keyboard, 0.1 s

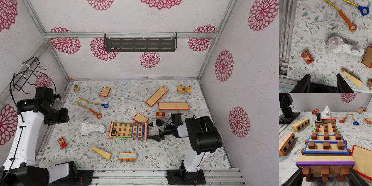R 52 829 372, -97 23 6, 6 -2 100, 77. L -416 666 366, -6 95 29, 98 0 20, 45. Camera 890, -1 77 63, 100 1 0

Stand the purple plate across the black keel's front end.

R> f1 x41
